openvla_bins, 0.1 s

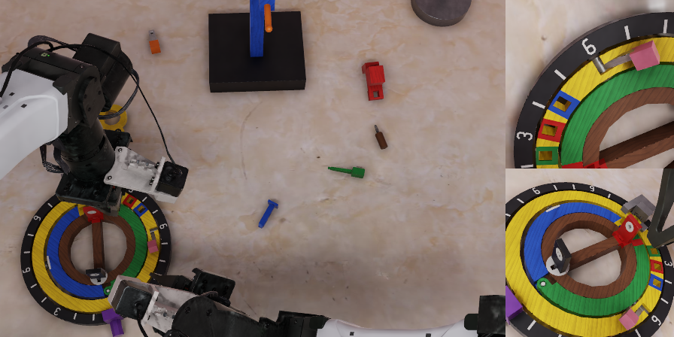R -119 149 751, -70 -24 67, 39 -92 8, 24. L -187 40 815, 9 53 84, -21 84 -51, 27. Camera 845, 0 -39 -92

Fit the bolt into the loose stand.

128 128 128 128 128 128 65 127 129 127 128 121 117 71
